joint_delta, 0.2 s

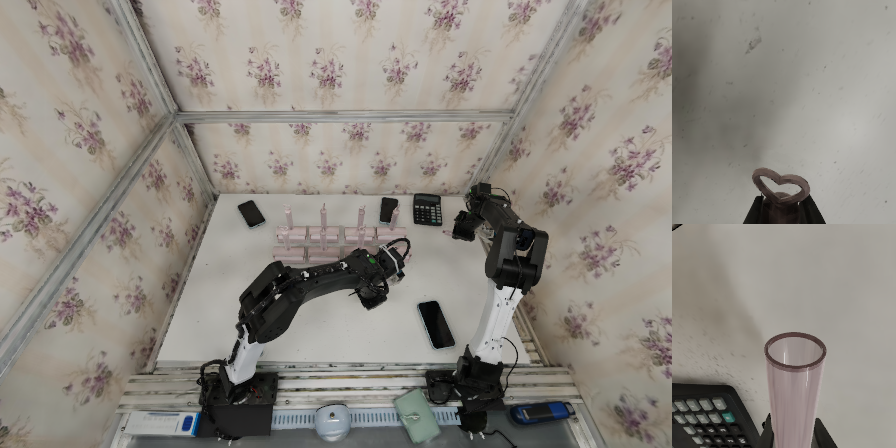R joints -15 128 104 -51 -5 97, 481 -411 61, 27 2 -96, -90 35 -25, 20. L joints -59 117 91 -53 -2 7, 231 -63 72, 14 -15 -98, -90 -42 -6, 21. Camera -133 56 875, 63 -2 -77, -2 -100 1

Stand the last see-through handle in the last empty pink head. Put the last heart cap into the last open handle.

R506416374655467391494 L517449401706463472495
